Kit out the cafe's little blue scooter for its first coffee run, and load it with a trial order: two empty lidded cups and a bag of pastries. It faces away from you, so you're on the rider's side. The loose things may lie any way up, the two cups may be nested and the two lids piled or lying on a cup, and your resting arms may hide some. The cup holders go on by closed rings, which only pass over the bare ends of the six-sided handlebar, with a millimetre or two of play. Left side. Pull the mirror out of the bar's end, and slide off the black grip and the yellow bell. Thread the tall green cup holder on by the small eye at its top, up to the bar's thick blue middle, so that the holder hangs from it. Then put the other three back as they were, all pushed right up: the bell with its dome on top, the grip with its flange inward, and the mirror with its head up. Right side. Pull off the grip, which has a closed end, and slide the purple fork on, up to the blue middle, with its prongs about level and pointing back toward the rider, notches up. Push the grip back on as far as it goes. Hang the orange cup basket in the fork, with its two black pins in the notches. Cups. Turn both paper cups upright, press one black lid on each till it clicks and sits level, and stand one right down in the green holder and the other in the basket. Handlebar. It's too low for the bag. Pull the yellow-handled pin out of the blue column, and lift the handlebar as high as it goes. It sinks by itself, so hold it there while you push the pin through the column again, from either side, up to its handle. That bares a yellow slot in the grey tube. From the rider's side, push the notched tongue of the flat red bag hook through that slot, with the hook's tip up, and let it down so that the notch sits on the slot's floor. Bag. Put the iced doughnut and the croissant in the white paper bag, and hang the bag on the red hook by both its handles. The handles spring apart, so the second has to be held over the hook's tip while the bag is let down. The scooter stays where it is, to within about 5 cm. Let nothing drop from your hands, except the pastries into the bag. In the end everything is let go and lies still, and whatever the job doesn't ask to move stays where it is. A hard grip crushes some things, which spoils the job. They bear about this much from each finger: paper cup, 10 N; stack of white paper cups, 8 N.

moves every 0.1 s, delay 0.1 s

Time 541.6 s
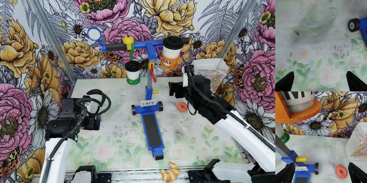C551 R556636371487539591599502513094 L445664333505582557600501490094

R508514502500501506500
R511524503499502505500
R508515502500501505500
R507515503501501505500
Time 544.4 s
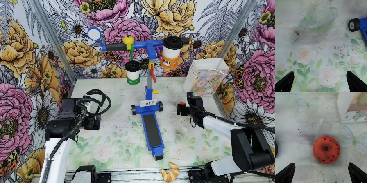C551 R582704379498568573600502501094 L445664333505582557600501490094

R503506504501496497500
R502505504501496498500
R502505504501496498500
R503505503501497498500
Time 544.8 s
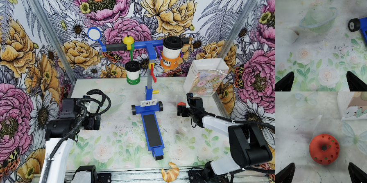C551 R584707380498569572600501503094 L445664333505582557600501490094

R502505503501497498500
R501503503501497498500
R500500503502497498500
R500498502502497498500
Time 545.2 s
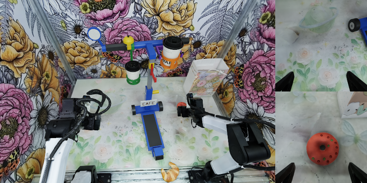C551 R585709380498570571600500503094 L445664333505582557600501490094

R499497502502498499500
R499497502502498499500
R500497502502498499500
R500498502
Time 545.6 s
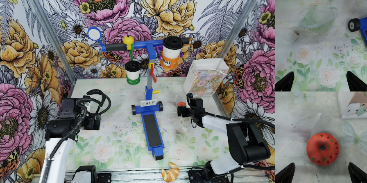C551 R584708380497569572600499504094 L445664333505582557600501490094

R500498501
R500498501
hold
hold
